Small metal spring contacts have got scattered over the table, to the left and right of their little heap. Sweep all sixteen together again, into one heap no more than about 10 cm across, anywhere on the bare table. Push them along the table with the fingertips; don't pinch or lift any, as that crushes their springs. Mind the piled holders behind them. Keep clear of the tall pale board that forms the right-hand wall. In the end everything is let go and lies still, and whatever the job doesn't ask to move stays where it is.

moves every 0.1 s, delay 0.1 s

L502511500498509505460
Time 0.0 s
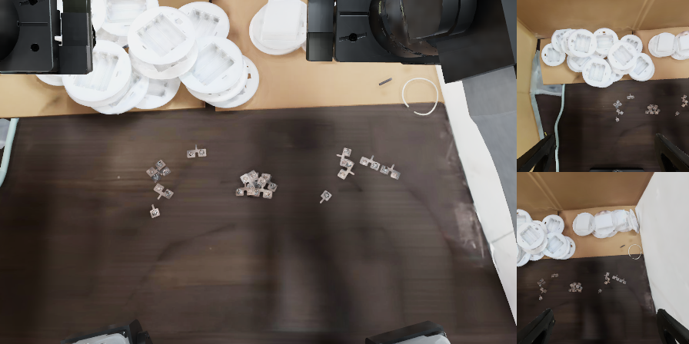C570 R529600317503586551600499496093 L455602316500588548600501499093

L503523499496519510460
L504537499493529514460
L505541500492536517460
L506546502491541518462
L505552504490545519482
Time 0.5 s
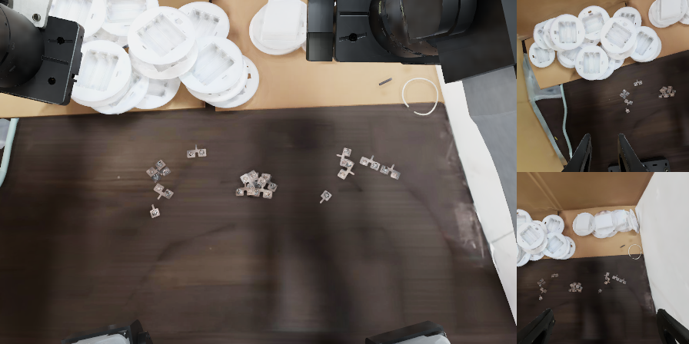C570 R529600317503586551600499496093 L456615315501593537596510473019

L504556504489548520500
L503558504489550521500
L502557504489551522500
L501555503489552522500
L499554503489551521500
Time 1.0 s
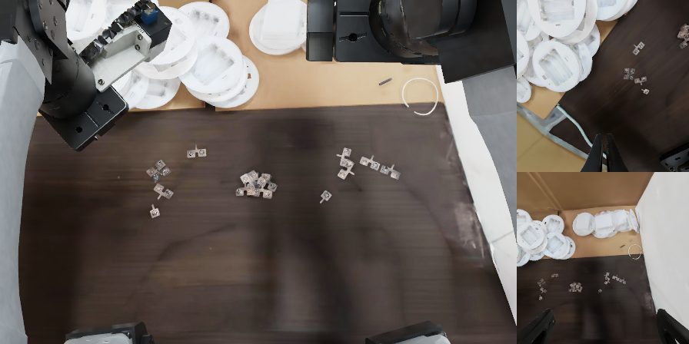C570 R529600317503586551600499496093 L458638314496598520561518423006

L498553503489550521500
L497551503490547520500
L498548503490545519500
L497542503491541517500
L497538503492537515500
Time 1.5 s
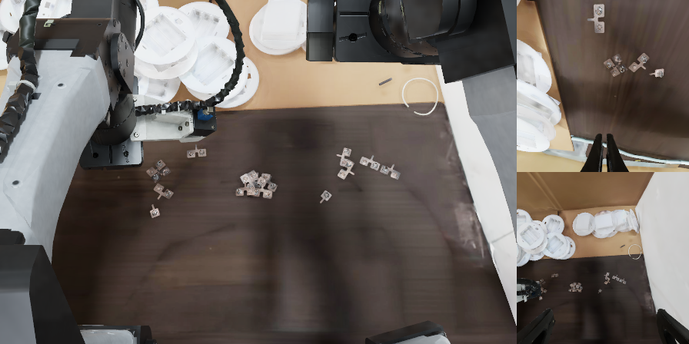C570 R529600317503586551600499496093 L459659314482598511504512401006

L496529503495525510500
L497522503498514505500
L497512502500506502500
L499507500499503501500
L500504497
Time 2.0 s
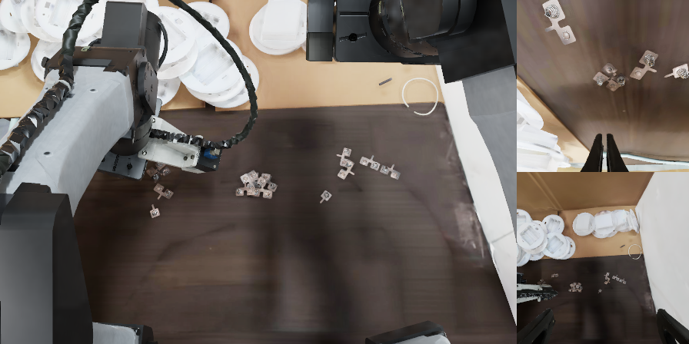C570 R529600317503586551600499496093 L458669316476596514479509403006

L500504495497502501500
L499504493497501500500
L499504493496501500500
L500504493496501500500
L501503494497501500500
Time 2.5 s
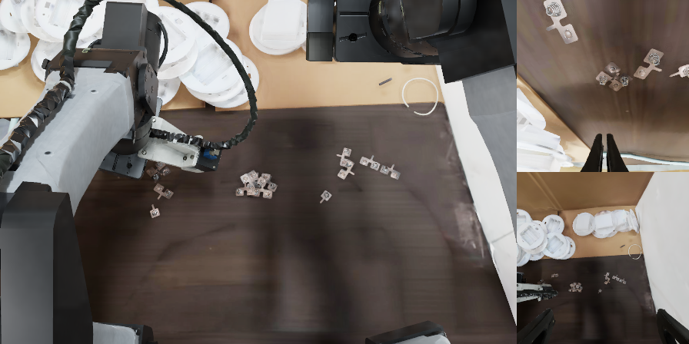C570 R529600317503586551600499496093 L458669317476596514477509403006

L500502494
L500501495
L500500497
hold
hold
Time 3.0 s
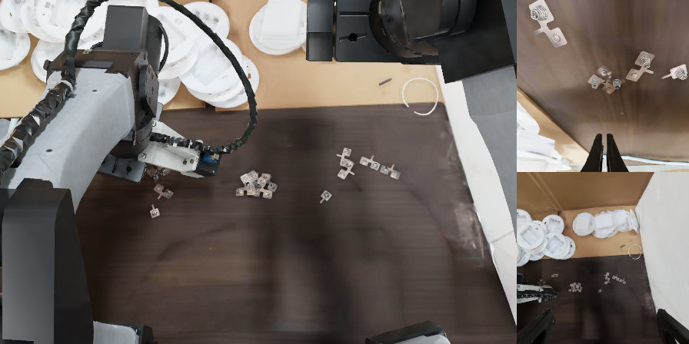C570 R529600317503586551600499496093 L458670315476596512477506403006

hold
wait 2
L497510500
L494520500500498499500
L495523500
L497521504
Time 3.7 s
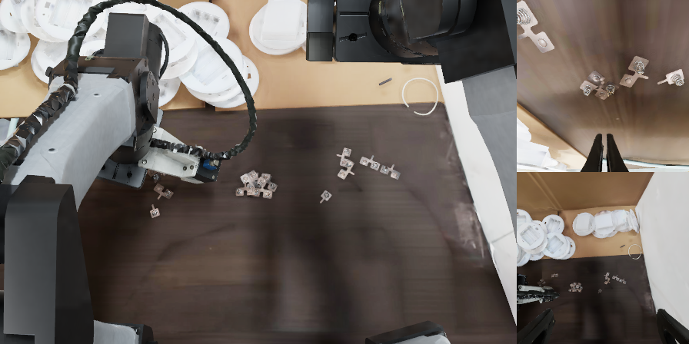C570 R529600317503586551600499496093 L458673314476596510477504403006

L503514507504500500500
L508511508504500500500
L515505506500499501500
L521501505495498502500
L535498500496497501500
